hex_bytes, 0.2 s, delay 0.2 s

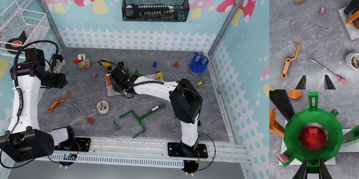R -62 720 536, -14 70 70, 98 0 20, 18. L -347 616 454, 10 87 48, 98 -1 -19, 28. Camera 845, 1 83 56, 100 -1 0

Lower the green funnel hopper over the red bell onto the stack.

7F78008168197F181C81A800800800800800800B1E
